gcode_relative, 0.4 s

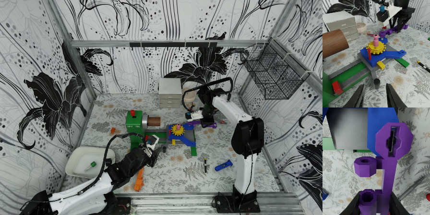R 390 -194 122, 1 0 -100, 100 -3 1, 42. L 222 76 168, 71 -60 -37, -64 -76 0, 31. Camera -125 60 884, 64 -1 -77, -1 -100 0

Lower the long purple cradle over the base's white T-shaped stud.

T1 G91 G1 X0.4 Y1.3 Z-6.0 A0.0 B0.0 C0.0 S27.6
T2 G91 G1 X0.0 Y0.0 Z0.0 A0.0 B0.0 C0.0 S30.2
